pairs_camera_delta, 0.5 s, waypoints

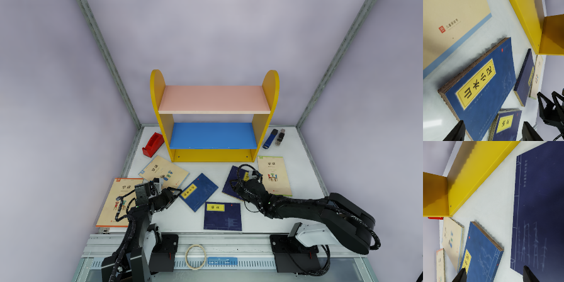R 117 221 862, -50 -18 85, 60 64 49, 50. L -169 263 838, 64 -8 77, 52 -68 -51, 51. Camera 894, 1 -64 -77

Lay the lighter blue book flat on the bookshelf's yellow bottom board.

R: position x=-48 y=+34 z=+8 rotation rx=-15.3 ry=-8.8 rz=+8.1 grip=-1 | L: position x=+11 y=+36 z=+12 rotation rx=-4.7 ry=+8.7 rz=-3.2 grip=-1
